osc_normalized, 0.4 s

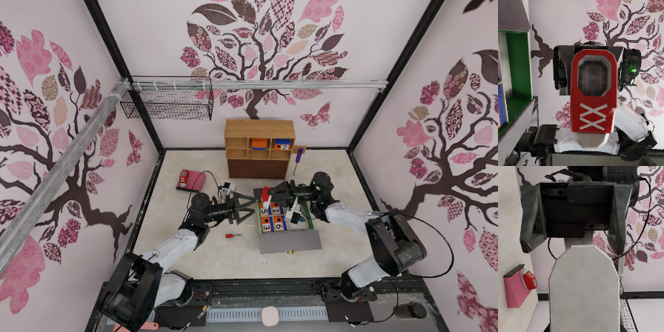R 279 -18 244, -3 100 0, 1 0 100, 36. L 240 52 236, 20 -98 -2, 3 -2 100, 75. Camera -112 77 890, 64 -2 -77, -2 -100 1

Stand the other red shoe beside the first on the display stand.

[0.002, 0.002, -0.001, 0.002, -0.005, 0.000, 0.32, 0.001, -0.004, -0.001, 0.002, 0.001, -0.001, -0.62]
